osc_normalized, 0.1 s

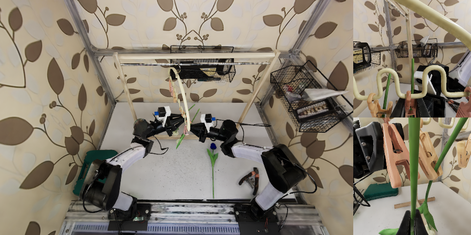R 334 17 254, 23 97 8, 97 -23 -4, 4. L 318 50 348, 27 -93 23, -95 -29 -8, 15. Camera -131 76 900, 63 1 -77, 1 -100 0

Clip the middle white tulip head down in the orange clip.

[-0.004, 0.017, 0.005, 0.000, 0.000, 0.000, 1.00, 0.000, 0.000, 0.000, 0.000, 0.000, 0.000, 0.80]
